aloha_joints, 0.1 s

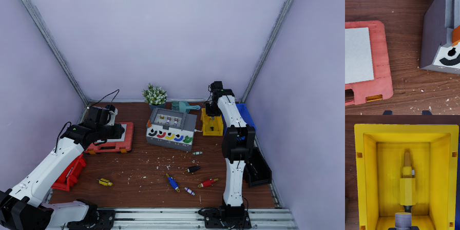R joints 3 127 122 -65 5 3, 507 -297 138, 34 -6 -94, -4 -100 5, 14. L joints -19 74 71 -48 1 -17, 328 189 233, 60 -22 -77, -11 -98 19, 26. Camera -117 -69 877, 64 1 -77, 0 -100 -1
[-0.334, 1.300, 1.246, -0.832, 0.010, -0.293, 0.29, 0.050, 2.224, 2.135, -1.138, 0.087, 0.056, 0.15]

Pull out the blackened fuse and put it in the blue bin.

[-0.334, 1.300, 1.246, -0.832, 0.010, -0.293, 0.29, -0.023, 2.124, 2.076, -1.085, 0.014, -0.061, 0.00]
